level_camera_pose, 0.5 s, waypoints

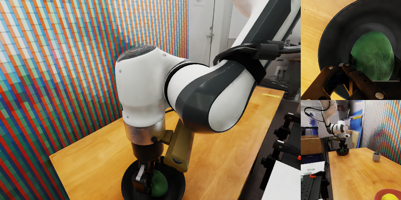R -26 375 266, 0 100 1, -35 1 -94, 61. Camera 424, -4 44 90, 100 8 0
R493594317500600501465501406061

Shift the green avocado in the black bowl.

R497595320500600500464500407021
